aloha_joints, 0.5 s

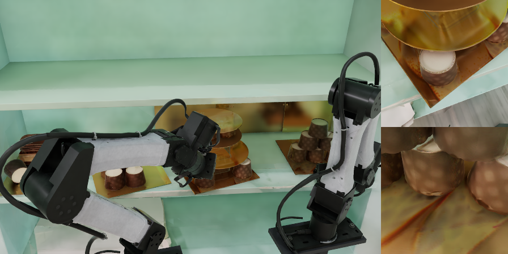R joints -61 89 9 35 -43 -33, 227 -402 13, 85 -13 -51, -15 -99 0, 90. L joints -58 50 30 -25 -21 -19, 190 37 128, 65 -38 -66, -50 -86 0, 0. Camera -571 253 680, 85 -21 -48, -24 -97 0
[-1.018, 0.867, 0.519, -0.436, -0.360, -0.329, 0.00, -1.064, 1.559, 0.166, 0.615, -0.743, -0.579, 0.98]

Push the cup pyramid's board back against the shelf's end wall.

[-1.018, 0.867, 0.519, -0.436, -0.360, -0.329, 0.00, -0.976, 1.637, 0.226, 0.664, -0.648, -0.492, 1.00]
